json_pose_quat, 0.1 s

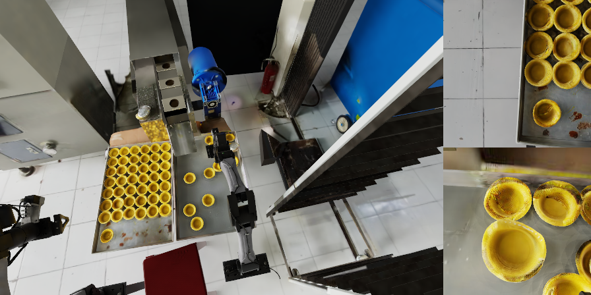R 586 -283 123, 67 8 -74, 10 -99 -2, 76. L 275 378 294, 44 2 -90, 3 -100 -1, 92. Camera 45 -217 1062, 49 -9 -87, -18 -98 0
{"right": {"position": [0.586, -0.283, 0.123], "rotation": [0.027, -0.931, -0.044, -0.361], "gripper": 0.076}, "left": {"position": [0.275, 0.378, 0.294], "rotation": [0.007, -0.974, -0.015, -0.227], "gripper": 0.092}}

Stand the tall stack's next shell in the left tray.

{"right": {"position": [0.588, -0.280, 0.114], "rotation": [0.017, -0.936, -0.034, -0.349]}}
